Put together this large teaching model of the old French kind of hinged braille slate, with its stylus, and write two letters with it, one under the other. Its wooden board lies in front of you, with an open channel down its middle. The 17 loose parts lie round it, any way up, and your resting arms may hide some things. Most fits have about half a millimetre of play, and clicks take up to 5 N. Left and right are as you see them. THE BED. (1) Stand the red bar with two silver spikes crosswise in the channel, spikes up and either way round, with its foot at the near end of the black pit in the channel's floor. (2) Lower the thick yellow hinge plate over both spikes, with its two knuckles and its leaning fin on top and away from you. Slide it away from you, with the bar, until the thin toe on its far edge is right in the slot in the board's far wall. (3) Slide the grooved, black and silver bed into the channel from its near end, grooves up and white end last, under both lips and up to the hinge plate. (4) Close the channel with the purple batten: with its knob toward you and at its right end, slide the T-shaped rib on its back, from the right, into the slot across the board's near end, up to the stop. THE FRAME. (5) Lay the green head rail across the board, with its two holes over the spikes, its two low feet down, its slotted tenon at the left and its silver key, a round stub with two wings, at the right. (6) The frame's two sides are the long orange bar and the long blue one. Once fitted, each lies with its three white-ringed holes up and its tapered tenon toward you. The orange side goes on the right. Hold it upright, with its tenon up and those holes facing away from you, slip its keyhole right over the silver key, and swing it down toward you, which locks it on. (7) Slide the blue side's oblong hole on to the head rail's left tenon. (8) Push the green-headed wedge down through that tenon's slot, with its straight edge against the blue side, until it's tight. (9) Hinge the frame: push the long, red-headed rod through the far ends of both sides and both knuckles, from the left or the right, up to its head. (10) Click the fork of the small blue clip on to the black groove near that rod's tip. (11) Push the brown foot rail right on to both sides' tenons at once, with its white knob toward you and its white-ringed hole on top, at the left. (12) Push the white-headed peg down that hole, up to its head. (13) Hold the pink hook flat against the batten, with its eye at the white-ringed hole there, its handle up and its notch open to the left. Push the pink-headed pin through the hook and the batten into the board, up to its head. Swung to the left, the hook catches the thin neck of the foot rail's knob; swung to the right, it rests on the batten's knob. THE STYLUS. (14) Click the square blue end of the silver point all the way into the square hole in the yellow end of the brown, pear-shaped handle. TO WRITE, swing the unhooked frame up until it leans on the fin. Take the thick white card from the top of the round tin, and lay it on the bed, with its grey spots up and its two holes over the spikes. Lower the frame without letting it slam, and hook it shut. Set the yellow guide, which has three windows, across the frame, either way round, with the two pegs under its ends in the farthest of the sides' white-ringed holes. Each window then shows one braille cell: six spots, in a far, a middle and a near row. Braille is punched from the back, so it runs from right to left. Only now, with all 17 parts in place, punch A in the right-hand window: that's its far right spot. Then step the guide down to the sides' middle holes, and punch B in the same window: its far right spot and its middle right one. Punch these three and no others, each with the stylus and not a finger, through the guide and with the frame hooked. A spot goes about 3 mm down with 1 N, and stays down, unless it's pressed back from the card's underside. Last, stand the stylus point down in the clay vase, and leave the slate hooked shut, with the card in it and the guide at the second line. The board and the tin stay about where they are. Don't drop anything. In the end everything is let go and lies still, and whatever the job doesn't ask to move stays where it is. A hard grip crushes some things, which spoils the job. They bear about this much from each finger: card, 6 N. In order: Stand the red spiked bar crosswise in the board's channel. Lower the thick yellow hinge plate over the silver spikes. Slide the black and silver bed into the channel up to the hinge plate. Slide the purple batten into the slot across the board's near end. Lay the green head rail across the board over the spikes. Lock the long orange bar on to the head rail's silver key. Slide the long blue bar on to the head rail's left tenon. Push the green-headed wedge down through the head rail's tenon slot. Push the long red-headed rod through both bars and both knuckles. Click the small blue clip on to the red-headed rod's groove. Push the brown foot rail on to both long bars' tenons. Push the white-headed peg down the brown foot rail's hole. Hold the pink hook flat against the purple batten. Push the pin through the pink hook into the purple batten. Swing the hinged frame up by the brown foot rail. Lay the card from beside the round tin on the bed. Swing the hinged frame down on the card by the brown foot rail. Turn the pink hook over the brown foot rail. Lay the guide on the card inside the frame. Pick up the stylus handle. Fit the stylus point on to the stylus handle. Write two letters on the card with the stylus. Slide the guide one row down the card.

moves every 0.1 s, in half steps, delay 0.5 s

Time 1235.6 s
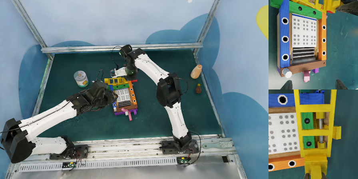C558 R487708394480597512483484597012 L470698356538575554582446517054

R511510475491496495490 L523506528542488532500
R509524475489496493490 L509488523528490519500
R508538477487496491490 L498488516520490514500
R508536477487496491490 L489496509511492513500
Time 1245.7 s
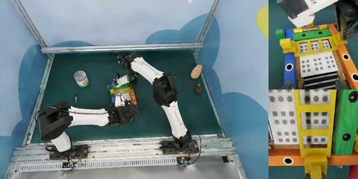C558 R494720387498600499478500598012 L479711361496549587600499505054

hold
hold
hold
R500506498
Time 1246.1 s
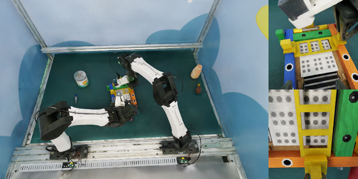C558 R494720387498600500478500598012 L479711361496549587600499505054

R502512498500500496490
R502516498
R500518498
R500520498
R500516498
R498510500500500498490
R498508500
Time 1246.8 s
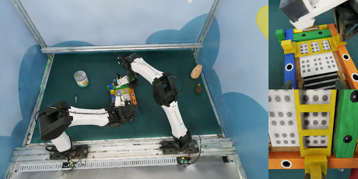C558 R494721387498600499479500598012 L479711361496549587600499505054

R498508500
R498508500
R498508500
R498508500
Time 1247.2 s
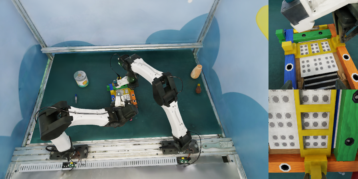C558 R494722387498600499479500598012 L479711361496549587600499505054

R498506500
R500506500
R500506502
R500506502
R500506502
R500506502
R500506502
R500506502
R500506502
R500506502
R500500500
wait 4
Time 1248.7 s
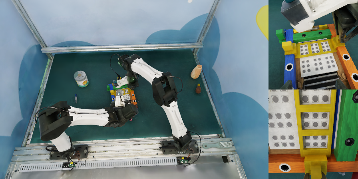C558 R494723387498600499479500598012 L479711361496549587600499505054

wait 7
R498494496500498502514 L487486510500498498495
R493488495498498504509 L474470521500496496495
R493488495498498504506 L438464541492492499493
R493484493498496504500 L406460561484490500500
R490468499503496508500 L373474569478490500494
R486454504505496509500 L358496566472496503495
R491444505505498508500 L346524547468502506493
R496436502503498506500 L345540533466506504495
